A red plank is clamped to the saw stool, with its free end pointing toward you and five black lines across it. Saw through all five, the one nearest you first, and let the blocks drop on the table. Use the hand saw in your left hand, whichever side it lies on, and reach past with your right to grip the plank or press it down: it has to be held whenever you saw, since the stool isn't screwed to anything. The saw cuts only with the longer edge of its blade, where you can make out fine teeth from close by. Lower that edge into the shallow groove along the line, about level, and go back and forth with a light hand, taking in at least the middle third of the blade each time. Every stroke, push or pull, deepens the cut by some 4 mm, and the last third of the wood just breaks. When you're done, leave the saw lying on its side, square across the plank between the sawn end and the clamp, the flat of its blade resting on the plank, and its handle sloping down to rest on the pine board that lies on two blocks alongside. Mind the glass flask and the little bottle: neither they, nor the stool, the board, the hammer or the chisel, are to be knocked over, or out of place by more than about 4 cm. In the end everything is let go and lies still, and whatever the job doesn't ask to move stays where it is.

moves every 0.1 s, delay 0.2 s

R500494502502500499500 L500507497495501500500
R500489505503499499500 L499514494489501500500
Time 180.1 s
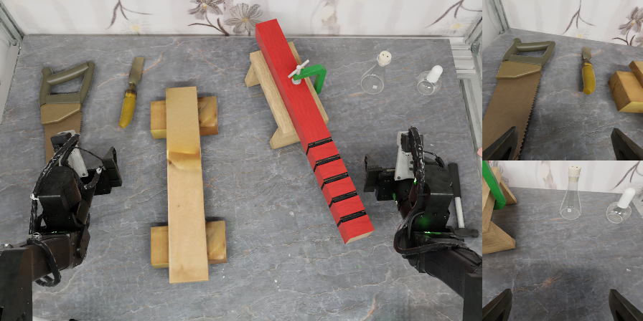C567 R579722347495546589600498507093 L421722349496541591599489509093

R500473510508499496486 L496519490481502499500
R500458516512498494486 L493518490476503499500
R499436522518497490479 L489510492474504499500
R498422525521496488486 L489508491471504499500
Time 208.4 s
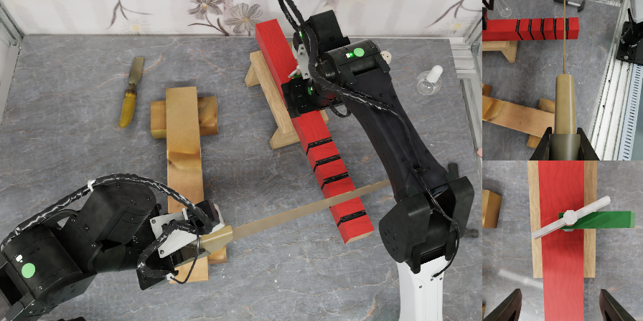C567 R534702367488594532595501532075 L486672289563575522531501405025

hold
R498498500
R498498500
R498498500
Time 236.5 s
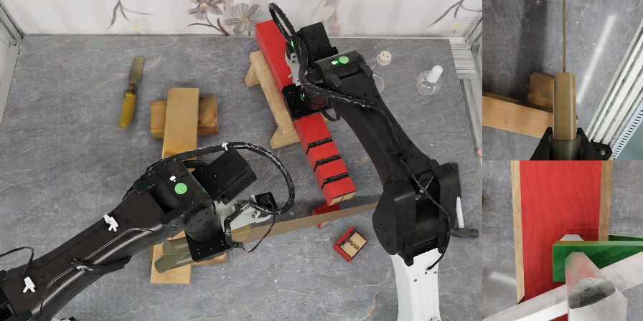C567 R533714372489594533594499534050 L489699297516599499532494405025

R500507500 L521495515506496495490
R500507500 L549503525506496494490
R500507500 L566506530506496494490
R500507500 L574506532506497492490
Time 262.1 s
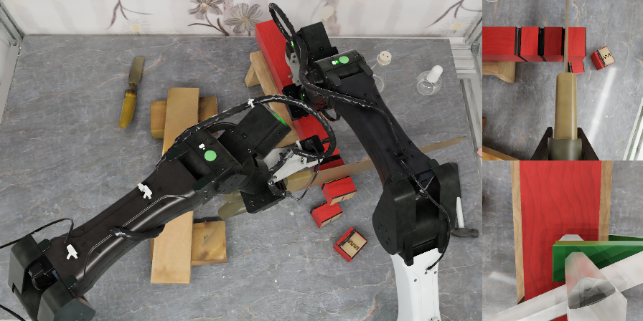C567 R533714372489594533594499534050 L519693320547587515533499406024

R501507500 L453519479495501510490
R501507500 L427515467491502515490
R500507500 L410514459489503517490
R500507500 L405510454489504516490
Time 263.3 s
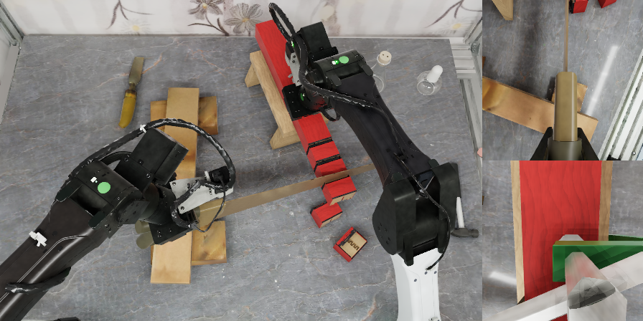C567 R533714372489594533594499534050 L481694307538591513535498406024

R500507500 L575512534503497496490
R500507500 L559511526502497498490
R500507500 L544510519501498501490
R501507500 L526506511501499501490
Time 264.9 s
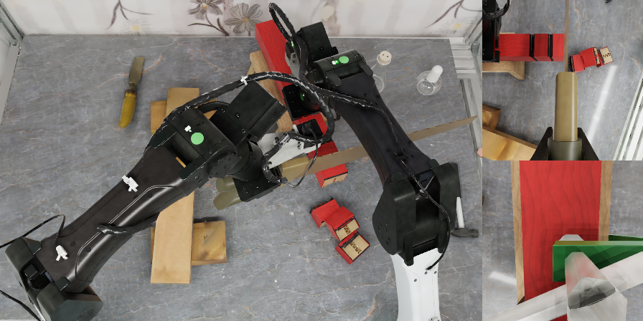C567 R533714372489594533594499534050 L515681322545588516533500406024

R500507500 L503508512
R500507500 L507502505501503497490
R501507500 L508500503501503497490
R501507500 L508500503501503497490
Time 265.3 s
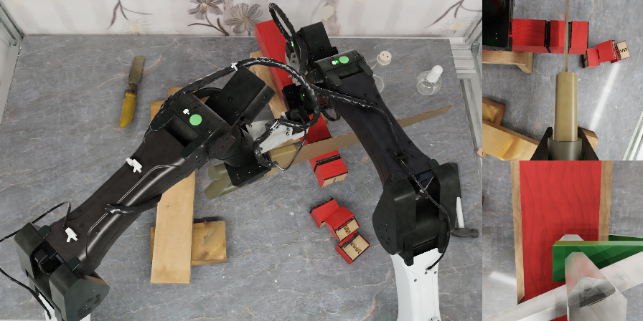C567 R533714372489594533594499534050 L512686329542590516537499407024

R500507500 L507501502500503498490
R500507500 L506501502
R500507500 L504502502
R500507500 L502502501
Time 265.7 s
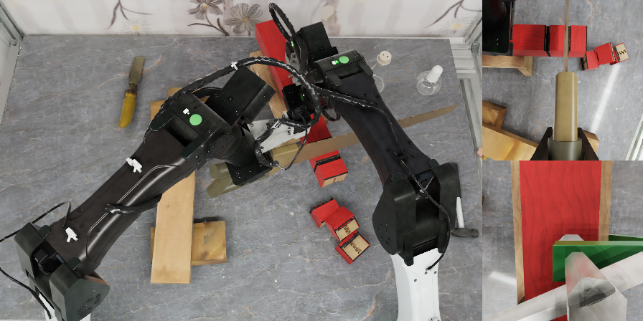C567 R533714372489594533594499534050 L513686329543589516535499406024

R500507500
R500507500
R500507500
R500507500
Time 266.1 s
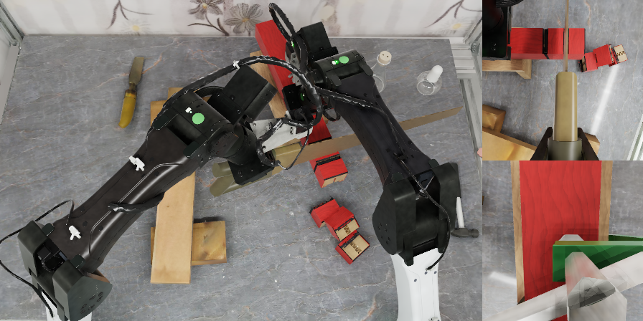C567 R533714372489594533594499534050 L514686329544588515534499406024

R500507500 L494508497497498507490
R501507500 L488514494494497514490
R501507500 L497516501498497509490
R500507500 L505516505502499503490
R500507500 L482517491499500506490
R500507500 L458518479495500511490
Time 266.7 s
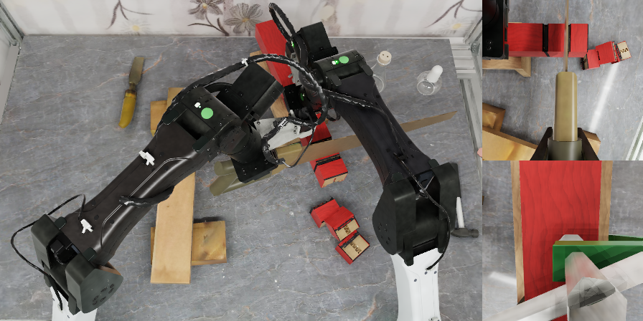C567 R533714372489594533594499534050 L514688330540591513534499406024

R501507500 L432509467493501513490
R500507500 L412505458491502514490
R500507500 L402499454491502514490
R500507500 L400496449490503514490
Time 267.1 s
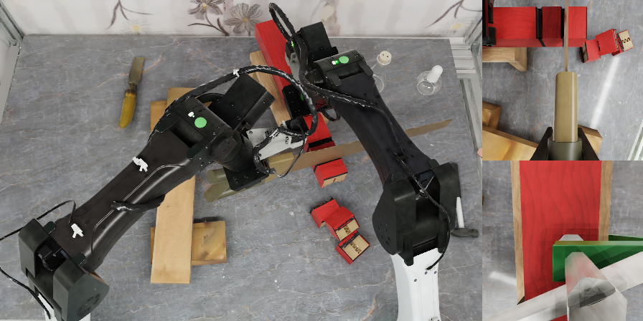C567 R533714372489594533594499534050 L508692327539591512532499405024

R501507500 L420495457492501510490
R500507500 L439496467494500506490
R500507500 L490501493499496501490
R500507500 L532505515503493496490
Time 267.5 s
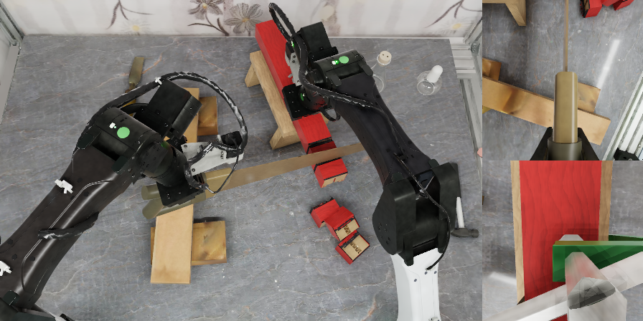C567 R533714372489594533594499534050 L484689319532594509533497406024

R500507500 L567512527503492497490
R500507500 L586517535502493498490
R500507500 L576519529500495502490
R501507500 L557518520499496505490
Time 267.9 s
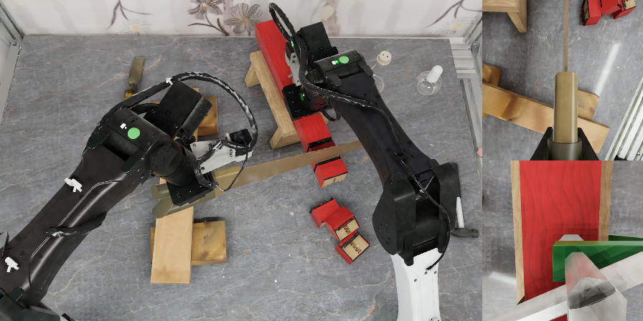C567 R533714372489594533594499534050 L492690321534593510534497406024

R500507500 L507513501497498509490
R500507500 L468512486496500512490
R500507500 L433509470493501514490
R500507500 L410506460492501516490
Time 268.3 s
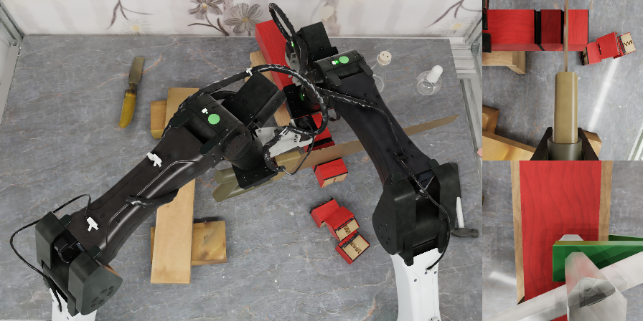C567 R533714372489594533594499534050 L514693329538592511533498406024

R500507500 L399500453490502516490
R500507500 L399496448490502515490
R500507500 L421493459493501510490
R501507500 L443492470496500504490
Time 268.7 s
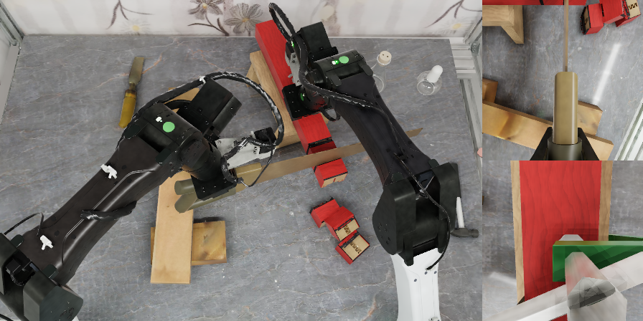C567 R533714372489594533594499534050 L493693322532594508533497406024

R501507500 L492498495500496499490
R500507500 L532504516504493496490
R500507500 L566512527503492497490
R500507500 L586517535502493498490
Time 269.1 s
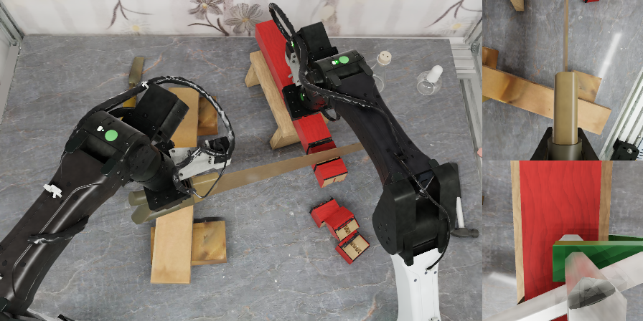C567 R533714372489594533594499534050 L479690317529595508534497406024

R500507500 L576519529500495502490
R500507500 L556518519499496506490
R500507500 L507512501498498509490
R501507500 L468510486496500512490
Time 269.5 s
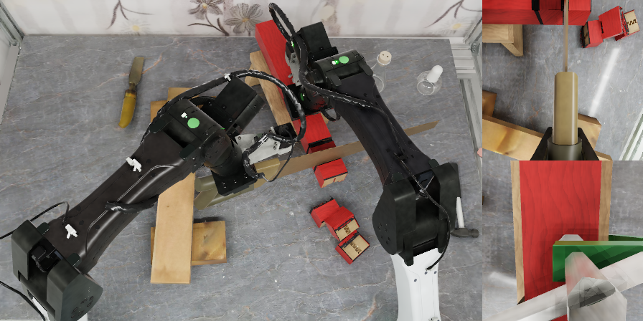C567 R533714372489594533594499534050 L508695327534594509533497406024

R501507500 L433507470494501514490
R500507500 L410504460492501515490
R500507500 L400497454491502515490
R500507500 L399493450490503515490
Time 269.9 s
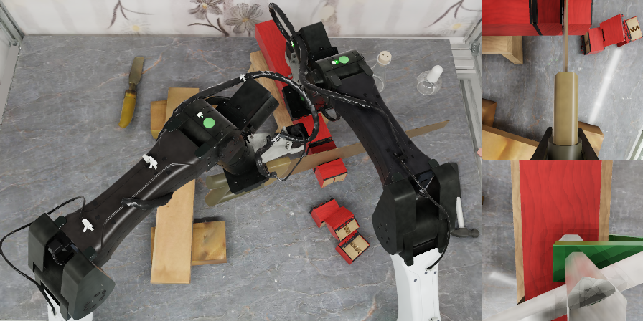C567 R533714372489594533594499534050 L506697326533594509532498405024

R500507500 L422491461494501509490
R500507500 L445491471497500503490
R500507500 L493497495501496499490
R500507500 L533502515504493496490
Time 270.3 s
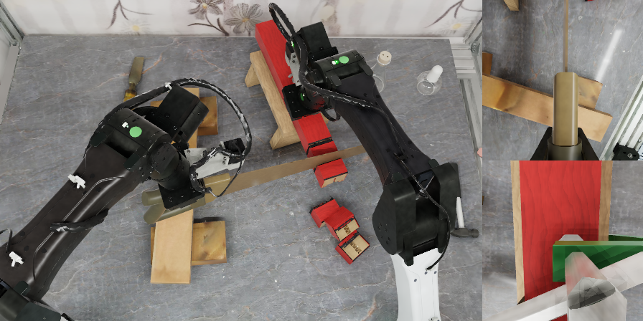C567 R533714372489594533594499534050 L481693318526596505534496406024

R500507500 L566511526503492496490
R501507500 L586516534502493498490
R501507500 L575519528500495502490
R500507500 L556518519499496506490
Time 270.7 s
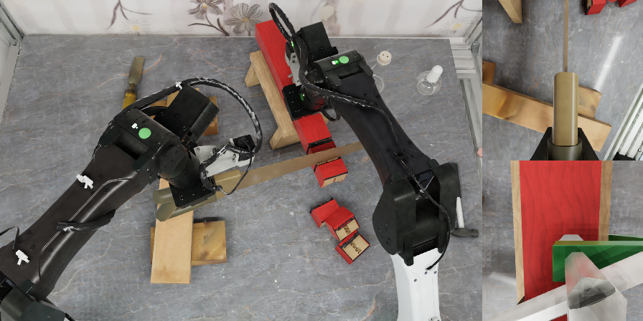C567 R533714372489594533594499534050 L487693319529595508534497406024

R500507500 L507512501498498509490
R500507500 L468508487497500512490
R500507500 L433505471494501514490
R500507500 L410502461493502515490
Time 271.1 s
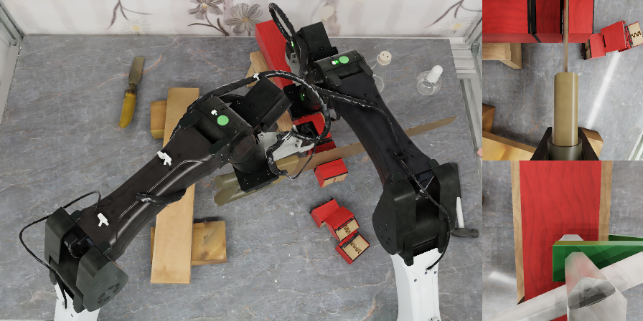C567 R533714372489594533594499534050 L513698328533594509533498406024

R500507500 L399497454491502515490
R500507500 L399492450491503515490
R500507500 L422490461494501509490
R501507500 L445490472497500503490
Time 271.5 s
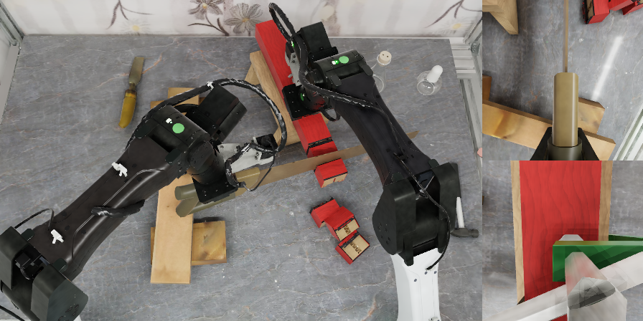C567 R533714372489594533594499534050 L492698321526596506533497406024

R501507500 L493496496501497499490
R500507500 L532503514504493496490
R500507500 L565511525503492497490
R500507500 L585516532502493498490
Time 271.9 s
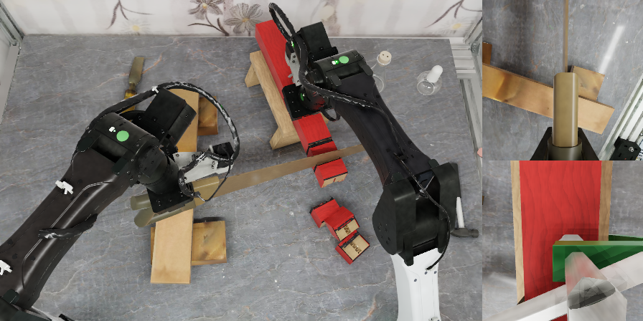C567 R533714372489594533594499534050 L478694317524597505534497406024

R500507500 L575518528500495502490
R500507500 L556518519499496506490
R500507500 L523510508499497506490
R500507500 L501505501499498506490
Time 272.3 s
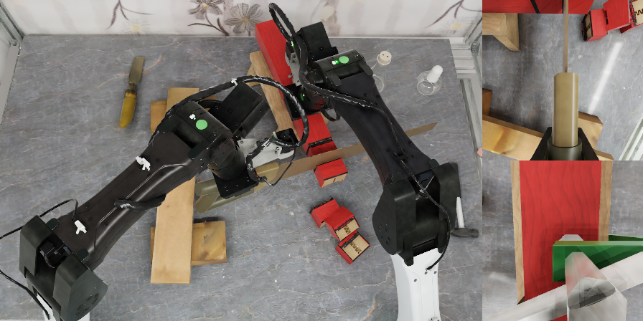C567 R533714372489594533594499534050 L507699326530595508534497406024

R500507500 L489493495499498503490
R501507500 L491481495501498500490
R501507500 L490470495501498498490
R500507500 L489461494502499496490
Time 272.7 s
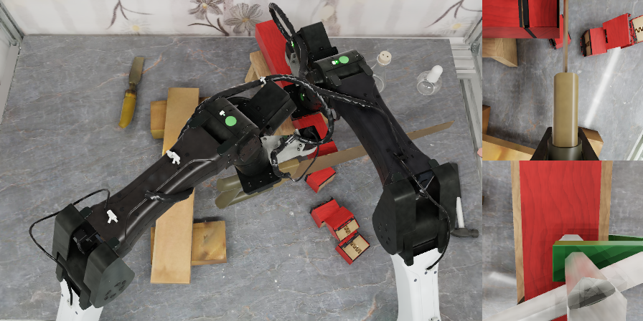C567 R533714372489594533594499534050 L514701328529595507533497406024

R500507500 L487460494501499496490
R500507500 L484464495501498497490
R500507500 L483472504501501498490
R500507500 L483480513502503498490
